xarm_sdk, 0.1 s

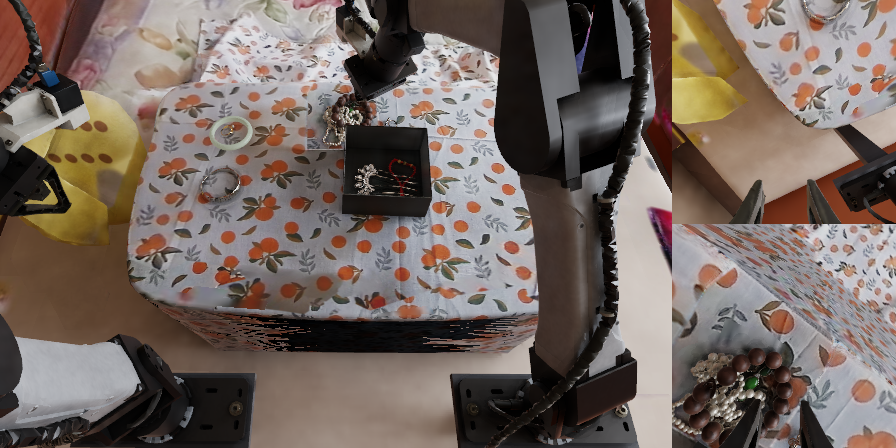R 498 -29 44, 32 19 -93, 54 -84 1, 28. L 210 351 163, 13 -9 -99, -50 -86 1, 32. Camera -34 23 565, 47 0 -88, 0 -100 0
right.set_servo_cartesian([497.5, -29.1, 44.5, 179.4, -21.7, 32.8])
right.set_gripper_position(255)
left.set_servo_cartesian([210.1, 350.8, 162.7, 179.4, -9.2, -30.2])
left.set_gripper_position(291)

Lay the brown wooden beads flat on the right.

right.set_servo_cartesian([496.6, -30.2, 45.6, 179.5, -21.9, 33.1])
right.set_gripper_position(245)
left.set_servo_cartesian([210.2, 350.7, 162.4, 179.3, -9.2, -30.2])
left.set_gripper_position(285)
